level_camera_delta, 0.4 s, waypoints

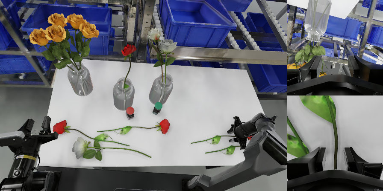R 572 833 235, -2 100 -1, 5 1 100, 33. L -299 635 208, -8 24 97, -97 22 -13, 48. Camera 845, 11 88 47, 99 -13 0

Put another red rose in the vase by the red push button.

R500487502500500499467 L500499500499500500501
